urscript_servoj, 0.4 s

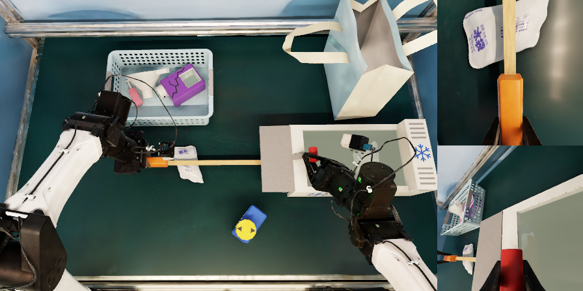R joints 4 74 25 15 -24 36, 342 -220 106, 74 45 -50, 0 -75 -66, 20. L joints -9 112 81 -56 17 80, 352 198 55, -3 -28 -96, -100 0 3, 22. Camera 150 -1 853, 29 1 -96, 0 -100 -1
servoj([0.0670, 1.2867, 0.4357, 0.2687, -0.4274, 0.6201]) # right
rq_move(200) # right
servoj([-0.1535, 1.9594, 1.4053, -0.9849, 0.2970, 1.3941]) # left
rq_move(194) # left

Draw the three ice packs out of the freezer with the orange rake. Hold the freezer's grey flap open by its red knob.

servoj([0.0424, 1.2821, 0.4301, 0.3022, -0.4249, 0.6548]) # right
rq_move(255) # right
servoj([0.0279, 1.9370, 1.4234, -1.0748, 0.2353, 1.6012]) # left
rq_move(255) # left
